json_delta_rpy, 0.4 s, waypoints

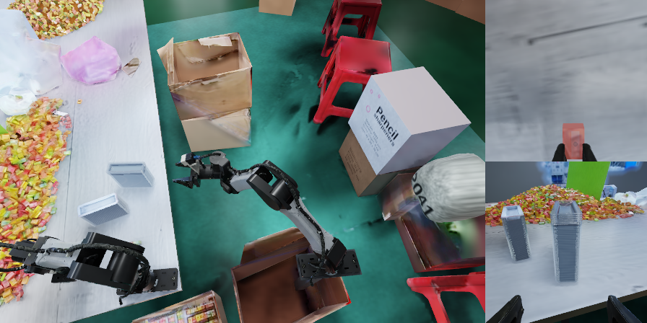R 368 207 99, 9 100 -3, 100 -9 -2, 70. L 49 529 72, 0 21 -98, 100 1 0, 15. Camera -146 -20 990, 52 -3 -86, -9 -100 -2

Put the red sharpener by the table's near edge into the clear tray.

{"right": {"position": {"x": 0.0, "y": 0.0, "z": -0.1}, "grip": 0.76}, "left": {"position": {"x": 73.3, "y": -164.1, "z": -5.9}, "rotation": {"roll": -2.4, "pitch": 0.6, "yaw": 7.6}, "grip": 0.10}}
